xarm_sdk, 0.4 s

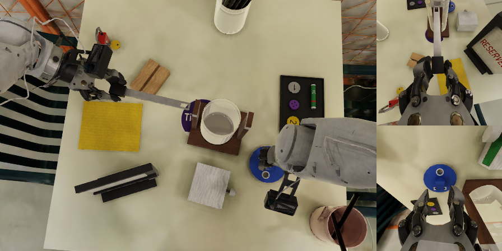R 331 -234 62, -1 0 -100, 20 98 0, 48. L 470 168 147, -14 -81 -57, -98 18 0, 28. Camera 215 -20 915, 23 2 -97, 7 -100 0
right.set_servo_cartesian([331.1, -233.7, 62.2, -179.9, -0.3, 168.6])
right.set_gripper_position(337)
left.set_servo_cartesian([470.2, 168.2, 147.1, 179.9, -55.0, -100.1])
left.set_gripper_position(197)

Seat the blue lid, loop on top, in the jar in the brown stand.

right.set_servo_cartesian([332.5, -232.0, 43.3, -179.9, -0.2, 168.8])
right.set_gripper_position(343)
left.set_servo_cartesian([470.1, 168.4, 147.1, 179.9, -55.0, -100.1])
left.set_gripper_position(0)
